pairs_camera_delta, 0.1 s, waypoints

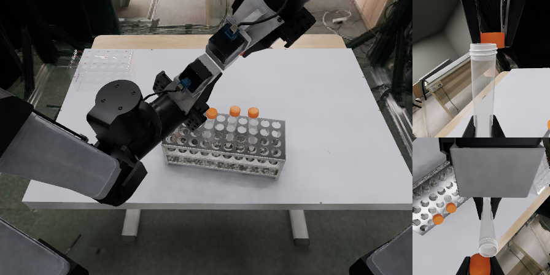R 57 -138 436, -34 33 88, -69 -72 0, 20. L 11 -109 501, 68 -65 35, 68 73 4, 14. Camera 549, 0 -59 -81

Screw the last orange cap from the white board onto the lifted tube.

R: position x=-1 y=+0 z=-14 rotation rx=+1.3 ry=-2.0 rz=-0.5 grip=-11 | L: position x=+6 y=+1 z=+7 rotation rx=-0.8 ry=-0.7 rz=+0.7 grip=-14
